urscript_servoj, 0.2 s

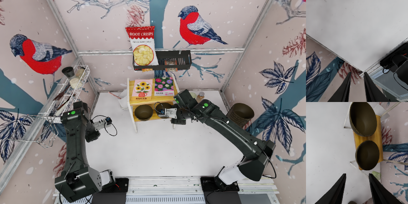R joints 42 88 93 -60 0 -50, 293 -45 278, 43 38 -82, 89 -6 44, 48. L joints 20 74 78 -86 -1 74, 208 382 221, 13 7 -99, -80 -58 -15, 29. Camera -119 51 897, 64 1 -77, -1 -100 -2
servoj([0.7316, 1.5422, 1.6306, -1.0423, -0.0027, -0.8772]) # right
rq_move(122) # right
servoj([0.3407, 1.2840, 1.3594, -1.4959, -0.0170, 1.2904]) # left
rq_move(175) # left

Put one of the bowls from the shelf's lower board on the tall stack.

servoj([0.7494, 1.5756, 1.5971, -0.9847, 0.0192, -0.9259]) # right
rq_move(174) # left
